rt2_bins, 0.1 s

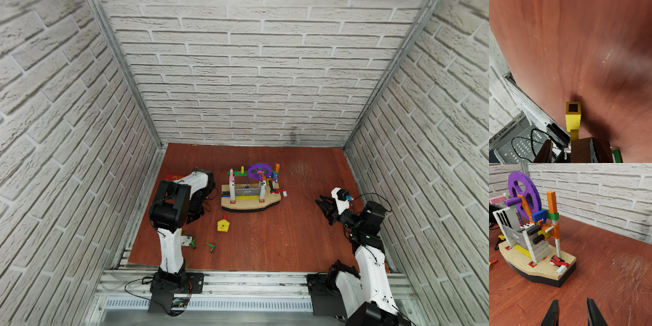R 266 -257 209, 75 63 -22, 65 -76 0, 25. L 232 316 56, -43 51 -74, 11 -79 -61, 34. Camera -107 56 915, 62 -1 -79, 1 -100 2

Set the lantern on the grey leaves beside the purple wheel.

0 128 128 128 128 128 128 185 125 130 124 128 128 128 164
